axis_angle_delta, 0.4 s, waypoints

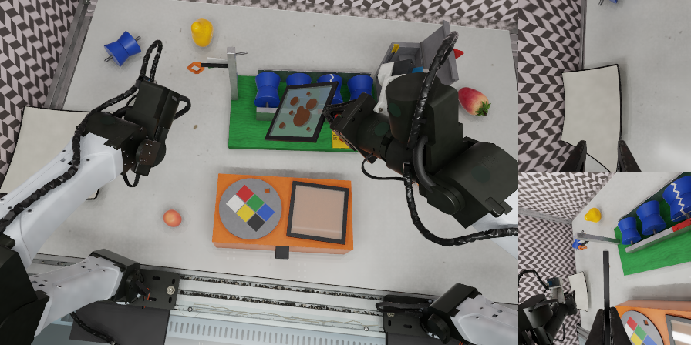R 291 -43 268, 59 56 -58, -12 -65 -75, 5. L 278 351 137, 43 60 -67, 3 -76 -65, 26. Camera -11 50 799, 33 2 -94, 10 -99 1

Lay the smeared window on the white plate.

right position: 0.0 0.0 0.0; rotation: 0.69 -0.69 -0.24 0.2; gripper: 0.0
left position: -1.5 2.1 -9.0; rotation: 0.74 0.50 0.44 17.4; gripper: 2.6
